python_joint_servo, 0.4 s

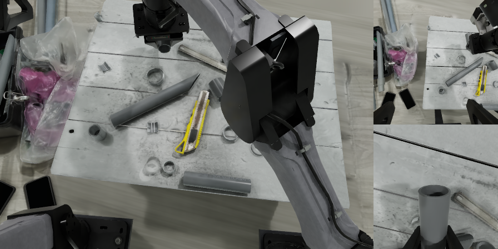R joints 39 149 149 -82 1 26, 412 95 68, 11 7 -99, 20 -98 -5, 30. L joints 12 75 98 -84 8 10, 273 269 306, 48 -2 -88, 0 -100 2, 92. Camera 54 1 554, 33 5 -94, 8 -100 -3
right.servo_j([0.673, 2.600, 2.592, -1.423, 0.019, 0.462])
right.gripper.move(0.030)
left.servo_j([0.207, 1.315, 1.707, -1.462, 0.131, 0.177])
left.gripper.move(0.092)

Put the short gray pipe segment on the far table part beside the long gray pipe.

right.servo_j([0.674, 2.593, 2.442, -1.334, 0.048, 0.479])
right.gripper.move(0.022)
